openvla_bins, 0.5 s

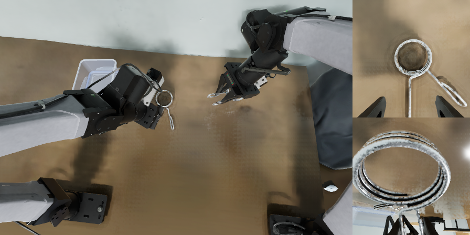R 135 -61 551, -45 47 76, 38 87 -31, 26. L -76 -27 577, 31 -8 95, 85 46 -24, 66. Camera 565, -5 -39 -92

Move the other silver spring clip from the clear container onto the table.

128 128 128 128 128 128 0 149 104 118 96 97 79 255
